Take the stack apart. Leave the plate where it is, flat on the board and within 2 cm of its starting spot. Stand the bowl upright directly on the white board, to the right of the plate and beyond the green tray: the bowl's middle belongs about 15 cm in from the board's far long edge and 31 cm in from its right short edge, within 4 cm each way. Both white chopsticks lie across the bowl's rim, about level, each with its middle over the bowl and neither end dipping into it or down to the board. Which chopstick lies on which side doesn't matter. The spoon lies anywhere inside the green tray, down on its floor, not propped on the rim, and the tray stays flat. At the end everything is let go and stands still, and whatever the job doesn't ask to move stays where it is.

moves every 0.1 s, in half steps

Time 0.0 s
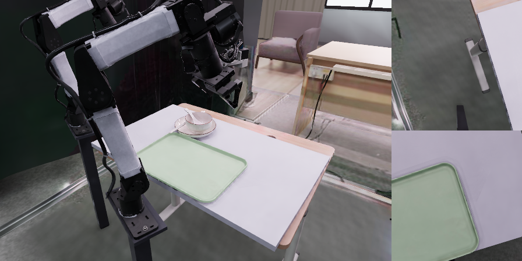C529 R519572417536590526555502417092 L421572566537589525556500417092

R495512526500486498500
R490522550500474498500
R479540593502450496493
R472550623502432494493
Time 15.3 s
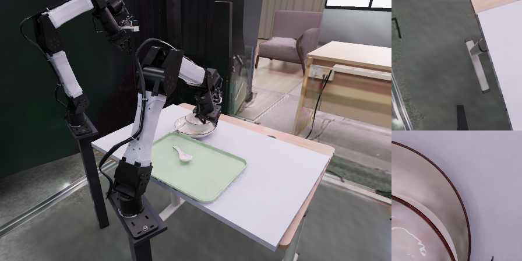C529 R517633496520592534586501448046 L421572566537590525556500417092

hold
hold
R500500500498498498460
R500500500500498498460
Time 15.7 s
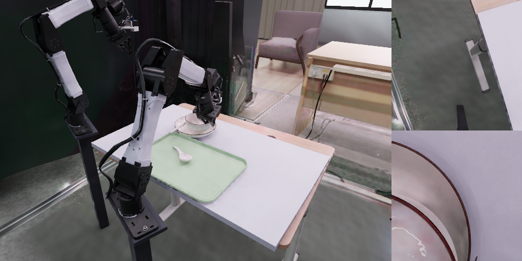C529 R517632496520592535586501449014 L421572566537590525556500417092

R500500500500498498478
R498502498498500500495
hold
hold
R500486498
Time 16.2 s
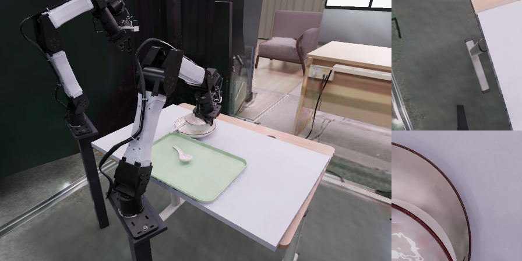C529 R517632497520592535586501449006 L421572566537590525556500417092

R500472500
R510450504
R522426515
R529426517506500496496
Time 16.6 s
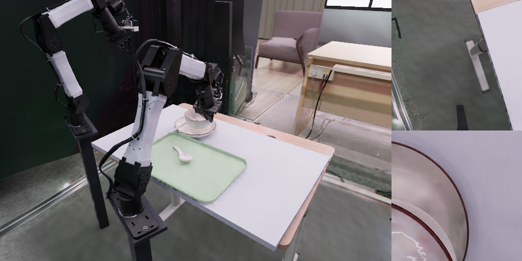C529 R517628496518593532586500450006 L421572566537590525556500417092

R532438515506500496496
R524464509
R512484504
R504490502
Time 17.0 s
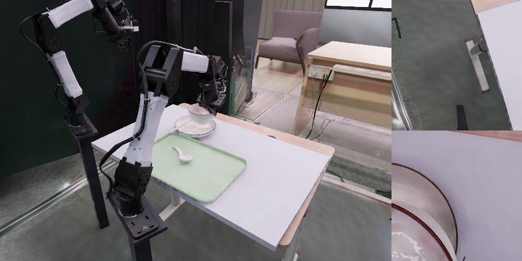C529 R521622498520592533587499450006 L421572566537590525556500417092

R502490502
R502486502
R502486502
R502488502
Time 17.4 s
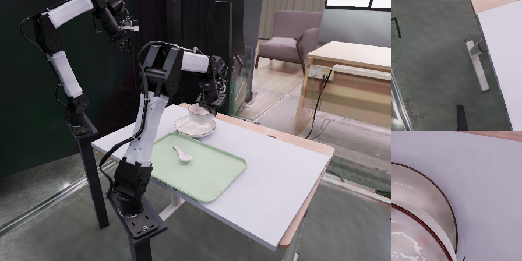C529 R521621498520592533587499450006 L421572566537590525556500417092

R502490502
R502492502
R502492502
R500494500
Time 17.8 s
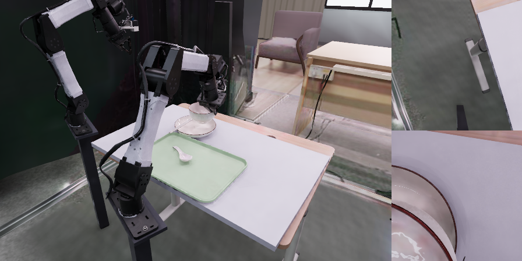C529 R521620498520592534586499450006 L421572566537590525556500417092

hold
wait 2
R517500479502508500496
R537500459502516500496
R569502424500528500496
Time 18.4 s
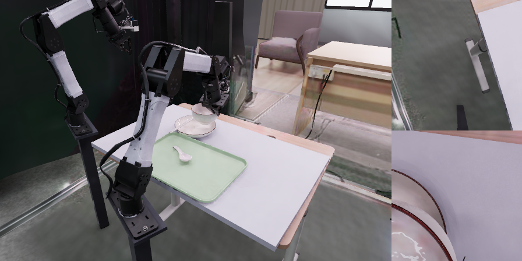C529 R525622495521592532584500446006 L421572566537590525556500417092

R585498397500538500496
R596492385502542498496
R600486383504544494496
R590508395504538494496
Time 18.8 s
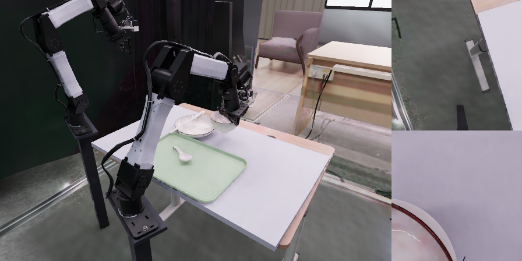C529 R543623477527592528570501429006 L421572566537590525556500417092

R577534403500532496496
R546552428498522498496
R526558449496512500496
R509554468496506500496
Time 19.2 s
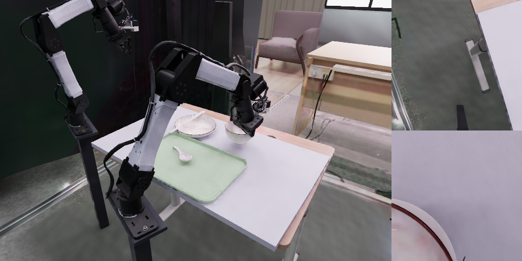C529 R554629466533591526560501420006 L421572566537590525556500417092

R499550480
R490544486494500504496
R488538488494500506496
R490534488494500504496
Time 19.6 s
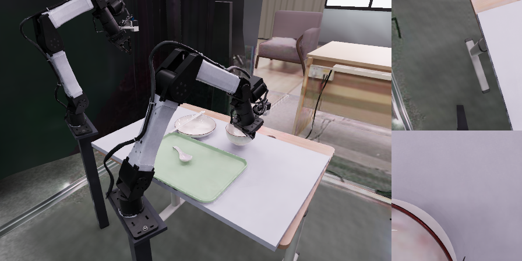C529 R554630465534591526560501420006 L421572566537590525556500417092

R490534490494500504496
R490534488494500504496
R490534488494500504496
R490528490494500504496
R496518494
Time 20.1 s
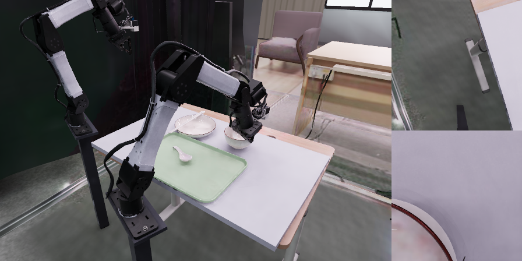C529 R553634464532592525560501420006 L421572566537590525556500417092

R500506496
hold
hold
R500502498500500500538
R500502498500500500538
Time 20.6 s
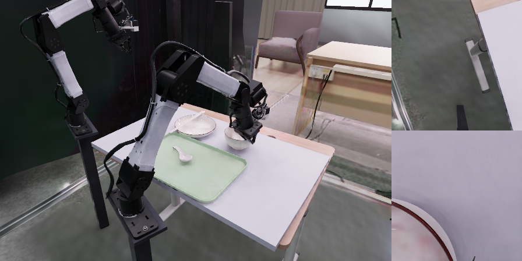C529 R553634464532591525560501420031 L421572566537590525556500417092

R498502498498500502522
R496502496
R498502498
hold
R498484498
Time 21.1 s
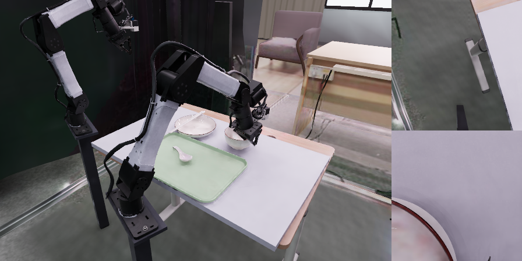C529 R552634464531592524560501420042 L421572566537590525556500417092

R500466498
R502428508
R507388520506498490500
R489382542510496486500
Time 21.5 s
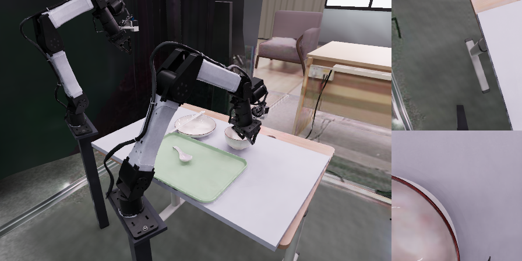C529 R550630462526595520560500420042 L421572566537590525556500417092

R466384557513492484500
R427404584515488482500
R403420601517486483500
R387440602516488487500
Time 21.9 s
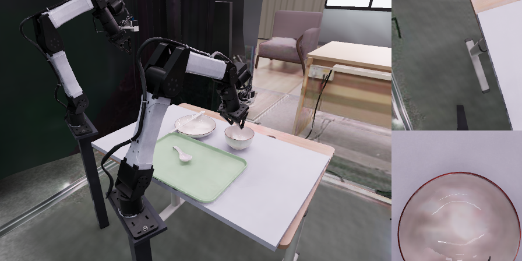C529 R541621473529592525567499425042 L421572566537590525556500417092

R379460594512490490500
R379468590512494492505
R379468590512494490505
R381462590514494490500
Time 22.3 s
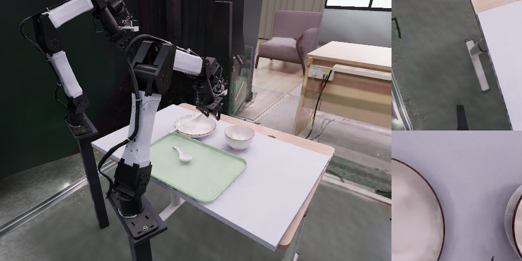C529 R516620491528591531575499434046 L421572566537590525556500417092

R383460588516494491500
R393460584516496491500
R401460587516496493500
R427460576516498493500
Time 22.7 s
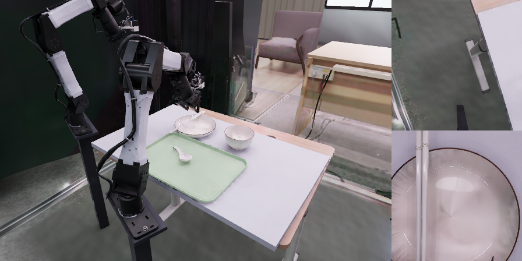C529 R497618503528588537581499441046 L421572566537590525556500417092

R446472562512500494500
R473482537508504496500
R489484526506506498500
R497482518506506498500
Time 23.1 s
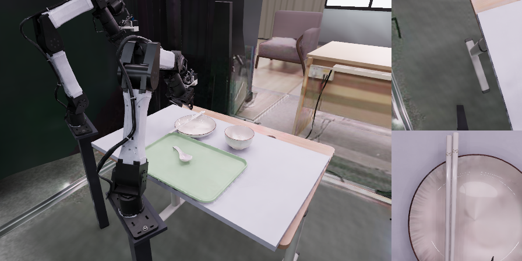C529 R492617508529588538581499442046 L421572566537590525556500417092

R499480516506506498500
R497482516506504498500
R497482516506504498500
R496486514506502498500
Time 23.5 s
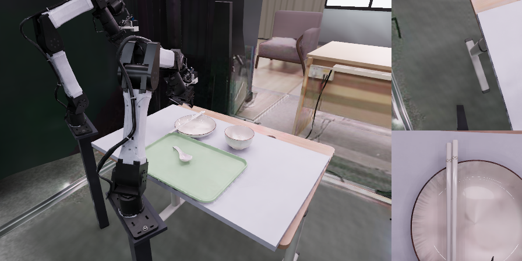C529 R492616509530587539580499440046 L421572566537590525556500417092

R496492508
R498498504
R500498504
hold
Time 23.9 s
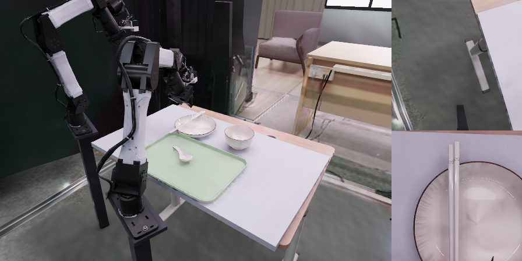C529 R492615509531586540580499440046 L421572566537590525556500417092

hold
hold
hold
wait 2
R500522500496500504500
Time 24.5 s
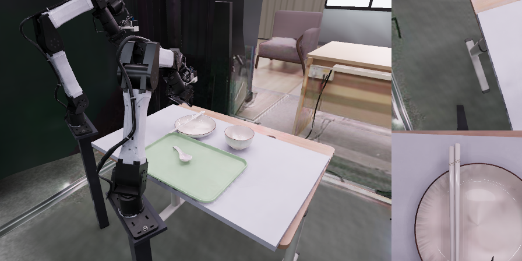C529 R492615510531586540580500440046 L421572566537590525556500417092

R502542502492500506500
R504578504486500512500
R508602506484500513500
R510602512488500514500
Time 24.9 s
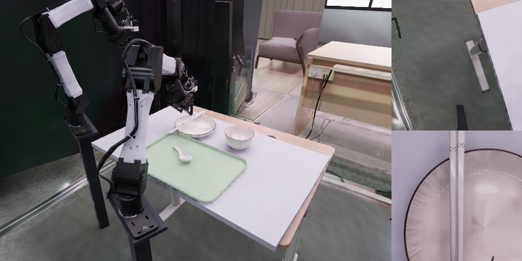C529 R492628511528590533580497440046 L421572566537590525556500417092

R514590514492500512500
R518560515498500508500
R518540513502500506500
R512518506
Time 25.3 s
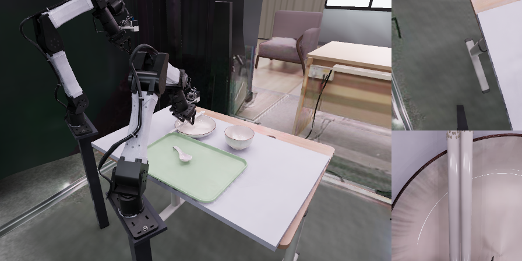C529 R493639514526591531580498440046 L421572566537590525556500417092

R508508500
R506504498
R506502498
R506502498
R506502498
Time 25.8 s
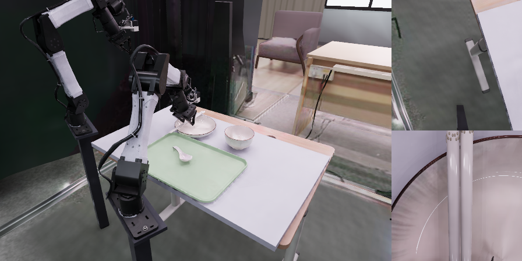C529 R494639514525591532580499439046 L421572566537590525556500417092

R506504498
R502504498
hold
hold
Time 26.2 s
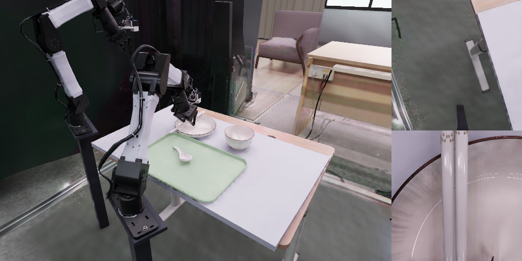C529 R494640514524592532580500440046 L421572566537590525556500417092

hold
hold
R500500500500500500460
R500500500500500500460
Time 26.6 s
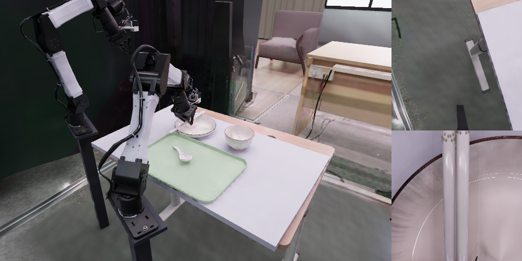C529 R494640514524592532580500440018 L421572566537590525556500417092

R500500500500500500478
R500500498500500500489
R500500498500500500489
R500500498500500500489
R500480498
R500458498
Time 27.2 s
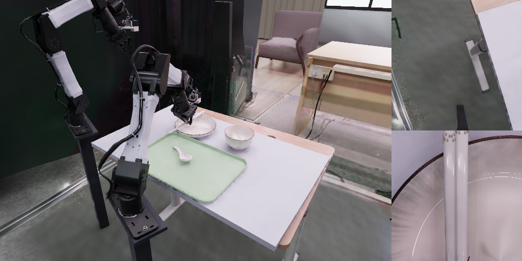C529 R494640514524592532580500440012 L421572566537590525556500417092

R516424505
R532394511
R543396519508500496490
R546418516506500496490
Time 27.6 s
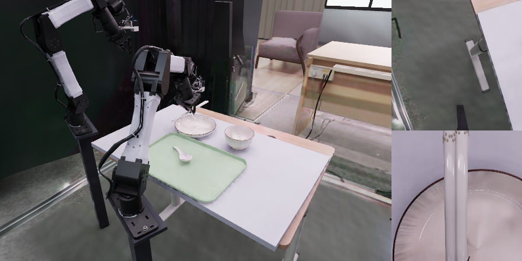C529 R499625515524592532580500440012 L421572566537590525556500417092

R526458507
R510490502
R498506496
R496506496
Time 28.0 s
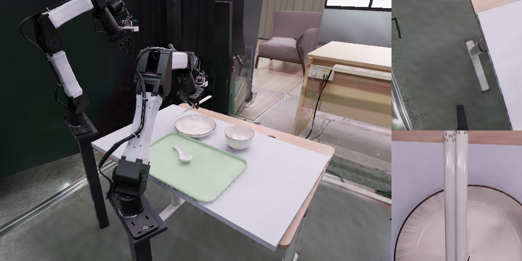C529 R502622516525591533580500440012 L421572566537590525556500417092

R496502496
R496500496
hold
hold
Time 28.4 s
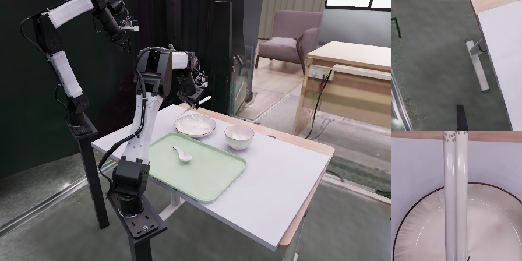C529 R502622516524592532580500440012 L421572566537590525556500417092

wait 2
R519498483500502500490
R537498465500504500490
R572496432500508500490
R597488405500512500490
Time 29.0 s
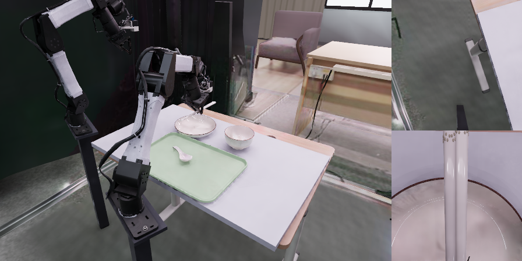C529 R509627509524593528578499437012 L421572566537590525556500417092

R614466394506512498490
R616454392510510496490
R612458390508508496490
R608468390504508496490
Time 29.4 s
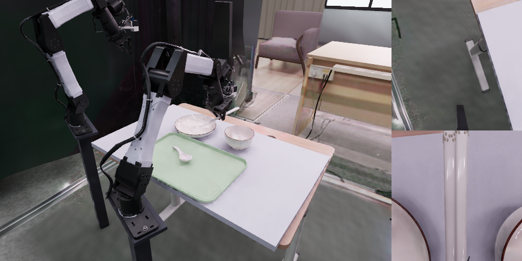C529 R528624493527593527572499430012 L421572566537590525556500417092

R591492403504504496490
R579510415504502496490
R546522440
R523526461
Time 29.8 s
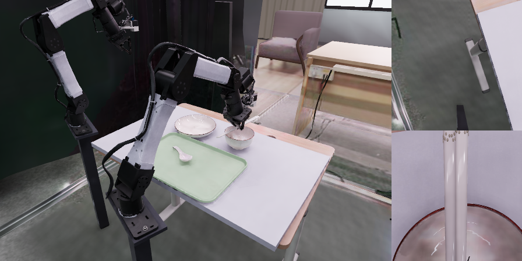C529 R546628477529592525567499426012 L421572566537590525556500417092

R505524480
R494522488
R492512492
R490506494
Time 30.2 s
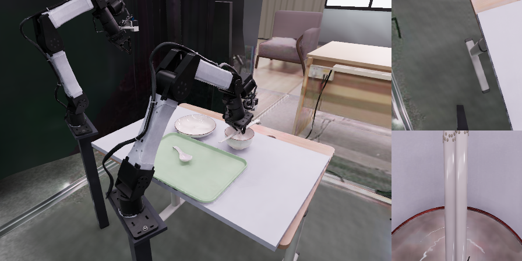C529 R546631476529592527569499428012 L421572566537590525556500417092

R492502494
R492502494
R492502494
R494496494
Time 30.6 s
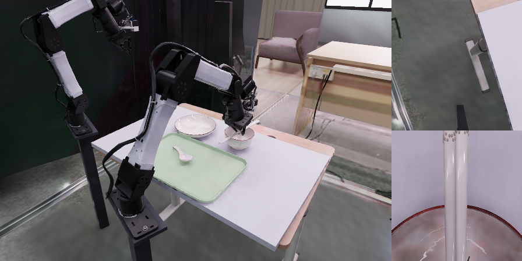C529 R546632476529592527569499428012 L421572566537590525556500417092

R494496494
R496496496
R498496496
R500496498
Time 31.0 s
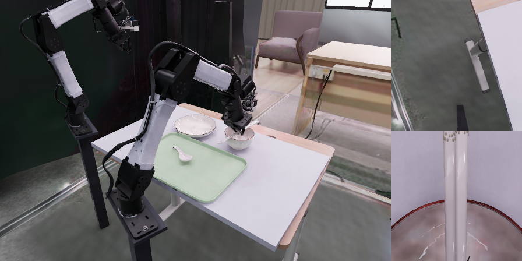C529 R545632476529592527570500428012 L421572566537590525556500417092

R500496498
R502496498
R502496500
R502496500
R502496500
R502496500
R502496500
R502496500
R502496500
R502496500
R502496500
hold
R500496500
R500496500
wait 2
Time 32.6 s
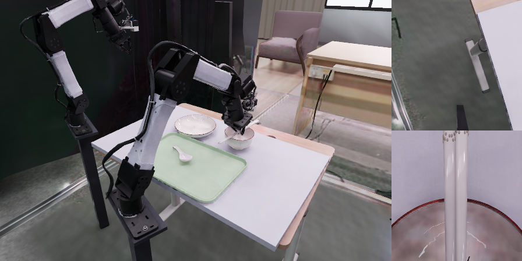C529 R545631476529592528570500428012 L421572566537590525556500417092

hold
hold
R500500502500502500525
R500500502500502500525
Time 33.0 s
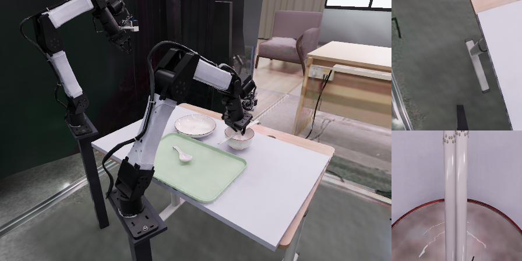C529 R545631476529592528570500428027 L421572566537590525556500417092

R500500502500502500518
hold
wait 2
R500484500
R502468500
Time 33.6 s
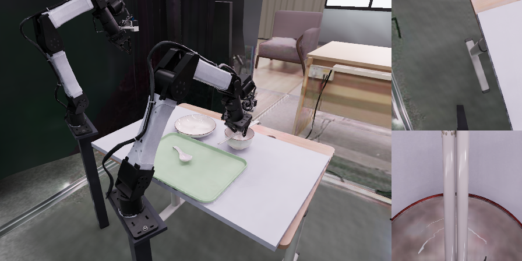C529 R544632475527593526569500428036 L421572566537590525556500417092

R508434506
R516402515506500494500
R519386519508500492500
R521384521508500492500
